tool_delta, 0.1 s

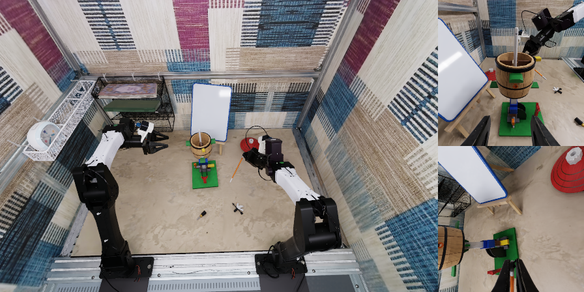R 118 734 531, -53 55 64, 70 72 -3, 4. L -244 652 548, 98 15 10, 10 2 -100, 45. Camera 902, -1 78 62, 100 1 0

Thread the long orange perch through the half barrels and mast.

R527483497516525517496 L500500500500500500501
